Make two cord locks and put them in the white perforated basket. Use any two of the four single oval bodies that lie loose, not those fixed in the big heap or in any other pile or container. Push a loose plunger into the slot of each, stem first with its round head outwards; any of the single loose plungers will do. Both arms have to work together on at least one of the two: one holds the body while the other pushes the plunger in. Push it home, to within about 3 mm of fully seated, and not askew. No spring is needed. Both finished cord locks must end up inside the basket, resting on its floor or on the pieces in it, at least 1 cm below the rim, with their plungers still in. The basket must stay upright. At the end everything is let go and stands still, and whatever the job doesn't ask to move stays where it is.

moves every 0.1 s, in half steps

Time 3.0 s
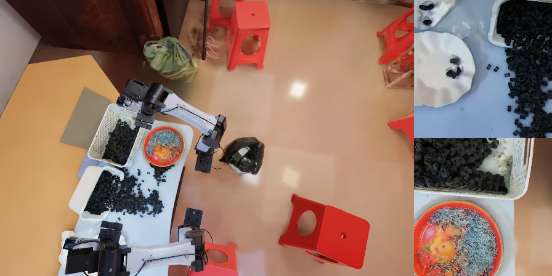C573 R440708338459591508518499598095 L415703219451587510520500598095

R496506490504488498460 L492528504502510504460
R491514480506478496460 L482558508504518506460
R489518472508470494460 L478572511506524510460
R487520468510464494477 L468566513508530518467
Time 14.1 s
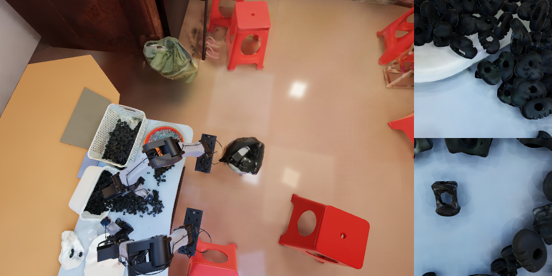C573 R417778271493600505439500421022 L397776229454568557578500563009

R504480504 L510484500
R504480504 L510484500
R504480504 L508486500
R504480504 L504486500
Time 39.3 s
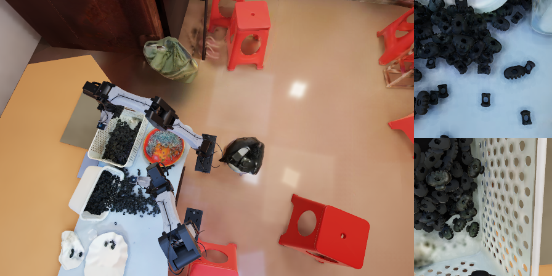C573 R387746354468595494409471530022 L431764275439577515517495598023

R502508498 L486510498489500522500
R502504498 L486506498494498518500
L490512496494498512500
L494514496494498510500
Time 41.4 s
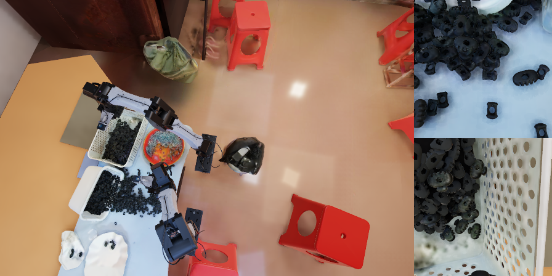C573 R386747354469595494409472530022 L429771274431571511517501599023

R502558514514504496490 L484514510
R507584520520506493490 L478520515500506498500
R500556518518506498490 L482514514502506498500
R493546524522506503490 L478510517506506498500
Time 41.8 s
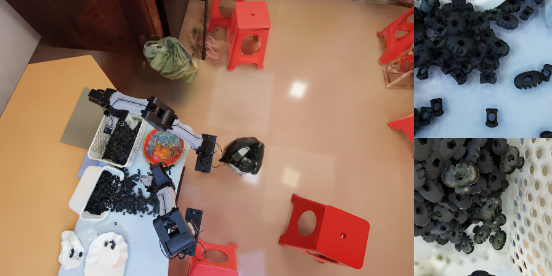C573 R389760355476597498407477529022 L428774275431572510519504598023

R489542528524508505490 L479508521508506498500
R497556526524508501490 L478512519506506498500
R497548524522508501490 L480512519506506498500
R493528520518506506490 L486504518506506498500
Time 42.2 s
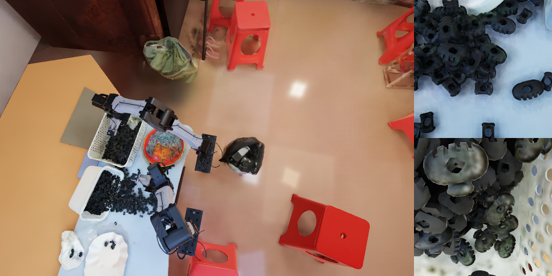C573 R389768358476597507407475529022 L425776276431572512521504598023

R493524520516506504490 L490504516508504498500
R495524520514506502490 L494504514508504498500
R494524518512506500490 L494508510506502498500
R498532516510506498490 L496510506506502496500
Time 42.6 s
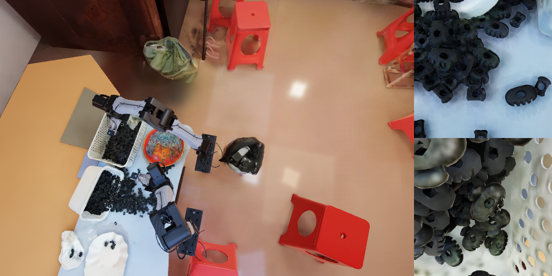C573 R388770360474596513408472528022 L424777278431571513522503597023

R504536512508506496490 L498510504504502496500
R506530508506506496490 L500508502504500496500
R506528508506504496490 L500514502
R504530508506504498490 L502518500
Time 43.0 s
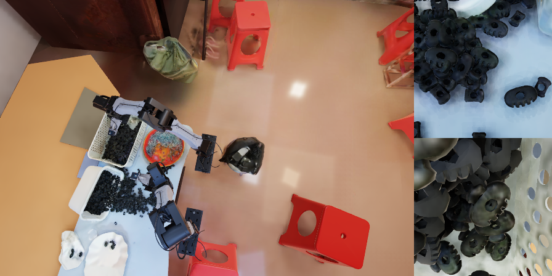C573 R387772361475596515408472529022 L424778278431571514523503597023

R504534510508504496490 L502522500
R506530508506504496490 L502516500504500496500
R506524506506504496490 L502514498
R506518504 L506514496502502494500
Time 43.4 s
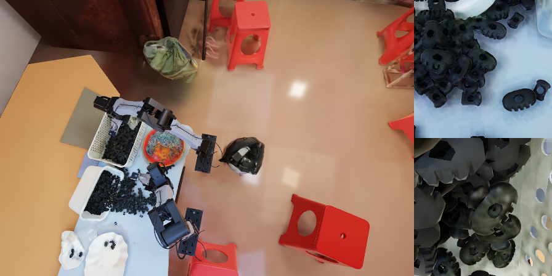C573 R387774362476596516408472529022 L423778278430570514522502597023

R506516502 L506516496502502494500
R508516500 L506516494500502492500
R508516500 L506516494500502492500
R506514500 L506516494500502492500
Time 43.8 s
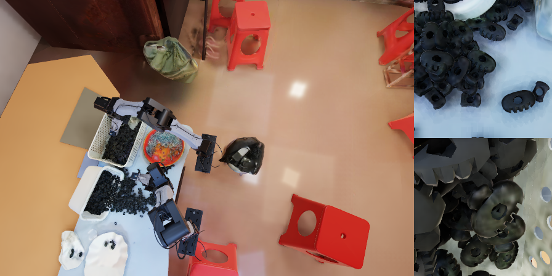C573 R387775363476595518409472529022 L423778279430569516522501597023

R504510498 L508516494498502492500
R506508498 L508514494498502492500
R506508496 L508514492496500494500
R506506494 L508514492496500494500
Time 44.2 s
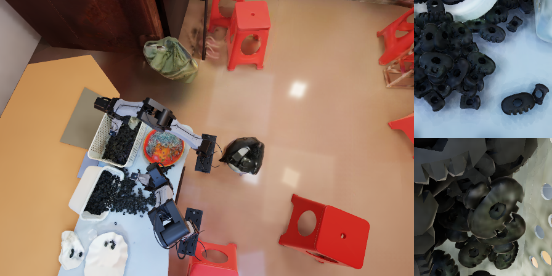C573 R387775363476595520409471530022 L423778279430569516522500597023

R506506494 L510514492496500494500
R504504494 L510514492496500494500
R504504494 L510514492496500494500
R502504494 L510514492496500494500
R502504494 L508514492496500494500
R502502494 L508514492494500494500
R502504494 L510514492496500494500
R502504494 L510514492496500494500
R502504494 L510514492496500494500
R502504494 L508514492496500494500
R502504496 L510514492496500494500
R502502496 L510514492496500494500
R502504496 L510514492494500494500
R502506498 L508502494496500494500
R502510500 L506490496496500494500
R502510500500500498514 L506492496496500494500
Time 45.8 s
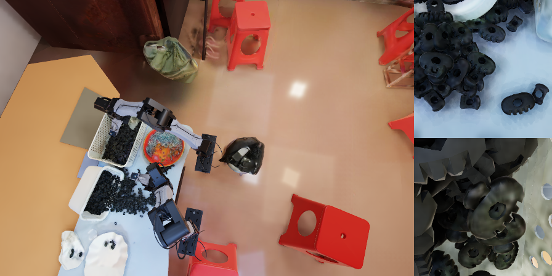C573 R387776363476595520409471530022 L423778279430570516522500597023

R502510498500500498509 L506496496496500496500
R502500500500500498507 L506500498
R508492498 L504502498
R506466496 L506502498498500498477
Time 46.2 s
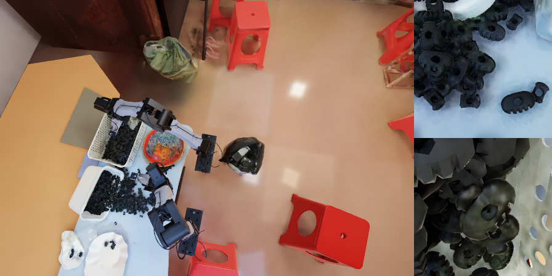C573 R387775363476595520409471529030 L423778278431571515522501597016

R506442494 L506502498498500496477
R502414488 L506496500498500496492
R496392490 L506490500498500496492
R492374498506504510500 L504482500500500498492
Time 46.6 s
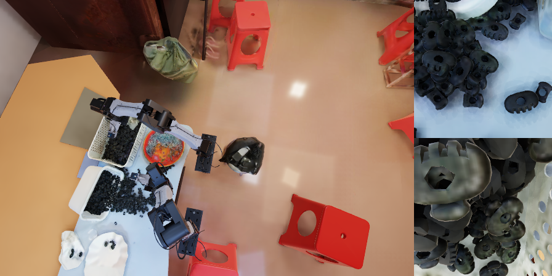C573 R389771358482597515407478528030 L423778278431571515522501597009

R490386510508506512500 L504482500
R498376502508510514505 L502458498
R502360488508512514505 L500434496
R509354464508510514500 L494410486514490498492
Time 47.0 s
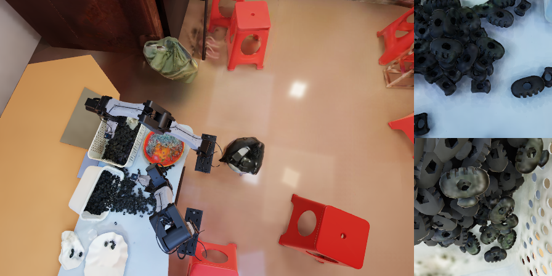C573 R390762353486598512406482530034 L425776276435575514523503597009

R515350450510510516500 L482386486532480497492
R525366443510508516500 L477386481542474497492
R527384449510510516500 L479396479542472495492
R521406469510510516500 L486418484536476495492
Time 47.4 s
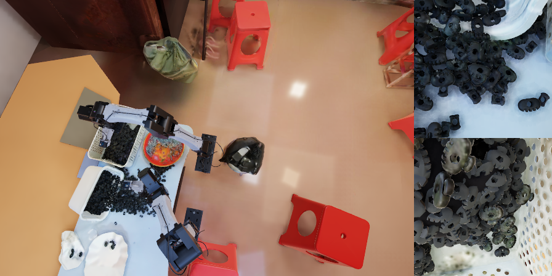C573 R393749338485598511406483529034 L423764271436575518511486598009

R525422471510510512500 L486420482536478495492
R525428465512508512500 L483416480540476495492
R521430469512506514500 L482416482538478499492
R521428463512504514500 L480410483540478499492
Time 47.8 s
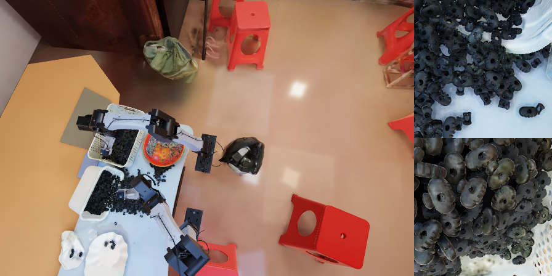C573 R398746328489599510405487528034 L422757265439576521498472596009

R521428463512504516500 L479410479540478499492
R517434472510506516500 L479414481536478499492
R521438465510504514500 L479410479538478501492
R519438461510504514500 L481410476540478499492
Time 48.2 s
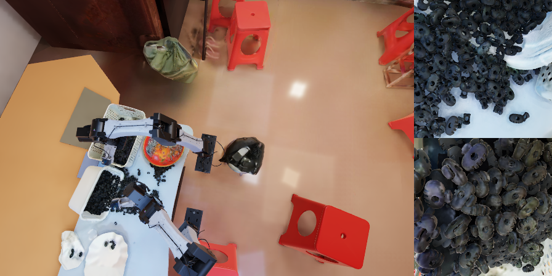C573 R402744318491599510404489526034 L420751261440576524487460591009

R517442468510502516500 L481416474536480501492
R519444461510502514500 L481410474538480501492
R521446459510500514500 L481408472540480501492
R515448468510502516500 L483414474536482503492
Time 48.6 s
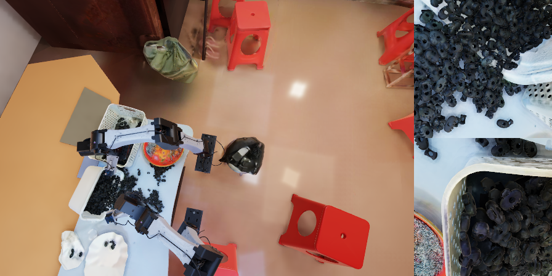C573 R407743305495599510403493521034 L417743253441575529471446579009

R515452462510500514500 L483410472538480503492
R517456460510500514500 L485410472538480501492
R513456468510500516500 L483414474534482503492
R513464462510500514500 L483410472536482505492
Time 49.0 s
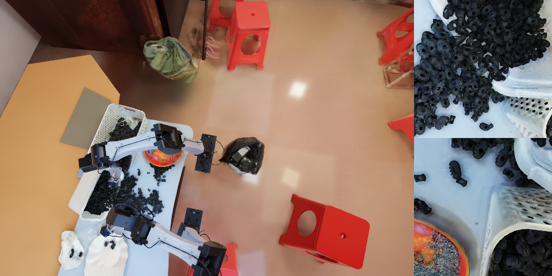C573 R412743294498599512401496516034 L415736247440573533459437566009

R513468460510500512500 L485410468538480503492
R507470468510500514500 L485414470534482505492
R507480462510498512500 L485410470534482505492
R503490460510498510500 L487410470536482503492
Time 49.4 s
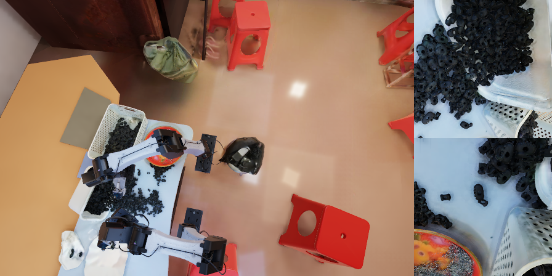C573 R417743285499599514401498512034 L413731241440571536449431551009

R499496466510500510500 L487414470532484505492
R497508462512500510500 L487416468534482503492
R495512460512500510500 L487420468534482501492
R491508466512500512500 L487424472530484501492
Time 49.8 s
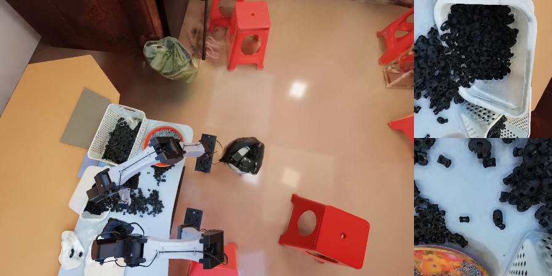C573 R422749274504598519400503507034 L410722232437567540440426530009

R489520468512502512500 L487420470532484503492
R485528468512504512500 L489420468534484501492
R479524477510504514500 L491424468530484503492
R475538481510506514500 L491422468530484503492
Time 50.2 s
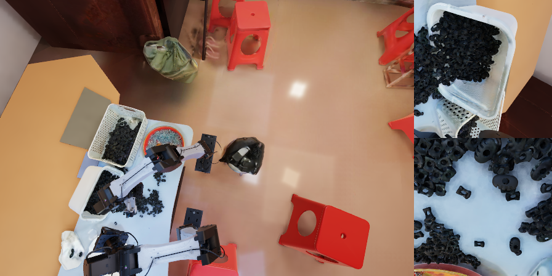C573 R426756268508597524400507506034 L408716226435563542435425513009

R470548485512508514500 L491420468532482501492
R466544491510510516500 L491424470528484501492
R464550497508508516500 L491418466532482501492
R460548503503506520500 L493416462536480499492
